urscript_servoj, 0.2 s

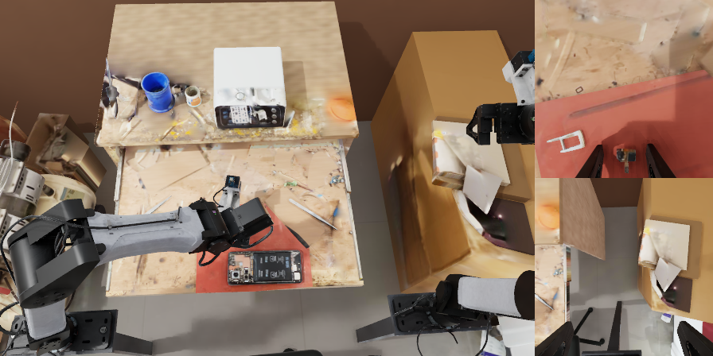R joints -13 78 98 -84 -5 -11, 277 -448 298, 44 -1 -90, -2 -100 0, 95. L joints -68 114 72 -34 -21 -54, 212 49 17, 42 -7 -91, -19 -98 -1, 40. Camera -88 9 885, 44 -5 -90, -6 -100 3
servoj([-0.2341, 1.3610, 1.7083, -1.4697, -0.0923, -0.1920]) # right
rq_move(0) # right
servoj([-1.1789, 1.9858, 1.2550, -0.6007, -0.3651, -0.9434]) # left
rq_move(148) # left

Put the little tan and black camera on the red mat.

servoj([-1.1788, 1.9786, 1.2514, -0.6068, -0.3566, -0.9438]) # left
rq_move(145) # left
